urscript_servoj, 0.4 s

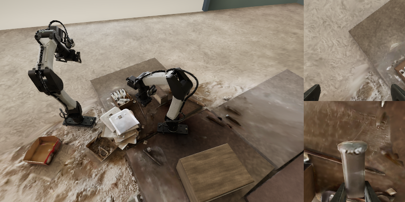R joints 60 83 55 -59 4 99, 133 -113 82, 9 0 -100, -62 -78 -6, 25. L joints 14 77 98 -85 5 11, 268 370 310, 45 2 -89, 3 -100 0, 94. Camera -529 -233 887, 65 6 -75, 10 -99 0
servoj([1.0504, 1.4549, 0.9562, -1.0241, 0.0775, 1.7274]) # right
rq_move(187) # right
servoj([0.2370, 1.3388, 1.7034, -1.4799, 0.0869, 0.1883]) # left
rq_move(0) # left

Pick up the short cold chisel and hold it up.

servoj([1.0734, 1.5694, 1.2010, -1.1422, 0.0584, 1.6573]) # right
rq_move(255) # right
servoj([0.2284, 1.3347, 1.6649, -1.4543, 0.1478, 0.1614]) # left
rq_move(161) # left
